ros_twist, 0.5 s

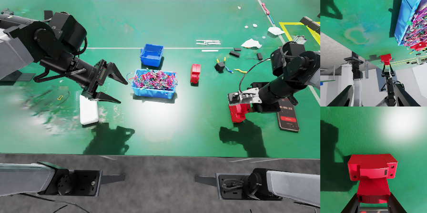R 272 -338 83, 11 0 -99, 99 4 11, 41. L 260 123 190, -7 -69 -72, 96 -25 15, 63. Camera 33 -9 561, 43 1 -90, 2 -100 -1

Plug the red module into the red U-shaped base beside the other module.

right_twist: {linear: {x: 0.004, y: 0.006, z: -0.019}, angular: {x: 0.01, y: 0.09, z: 0.00}}
right_gripper: {position: 0.031}
left_twist: {linear: {x: 0.000, y: 0.000, z: 0.000}, angular: {x: 0.00, y: 0.00, z: 0.00}}
left_gripper: {position: 0.064}
